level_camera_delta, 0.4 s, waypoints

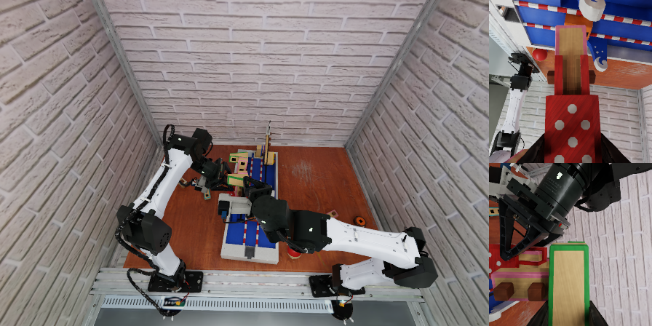R 8 502 327, -41 22 89, 11 -95 28, 31. L -44 606 394, 71 70 -10, 1 13 99, 46. Camera 890, 1 78 63, 100 -1 0

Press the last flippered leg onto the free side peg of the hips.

R505505503501502502469 L500500500500500500454
